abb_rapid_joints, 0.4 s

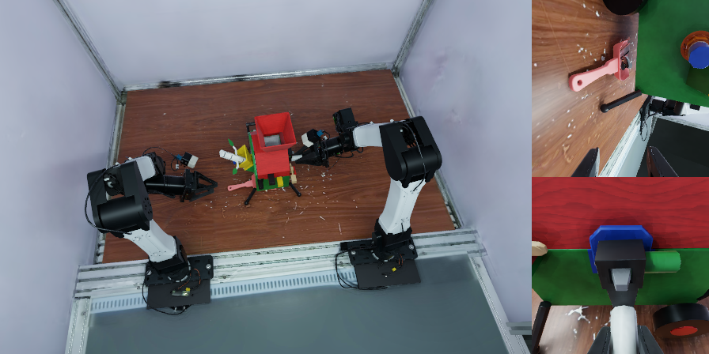R joints 10 108 54 -17 -70 -69, 306 -91 77, -5 94 -33, 100 5 -1, 18. L joints 11 95 44 -56 63 18, 223 196 84, 4 -91 -42, 3 -42 91, 34. Camera -199 45 936, 46 -2 -89, -9 -100 -2
T_ROB_R: MoveAbsJ [10.0,108.2,54.3,-16.7,-69.7,-69.1], vmax, fine, tool0;
T_ROB_R: g_MoveTo 17.7;
T_ROB_L: MoveAbsJ [10.9,95.3,43.9,-56.0,63.1,18.4], vmax, fine, tool0;
T_ROB_L: g_MoveTo 33.8;

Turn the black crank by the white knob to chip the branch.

T_ROB_R: MoveAbsJ [9.8,107.8,54.1,-16.6,-69.1,-68.8], vmax, fine, tool0;
T_ROB_R: g_MoveTo 44.0;
T_ROB_L: g_MoveTo 34.1;
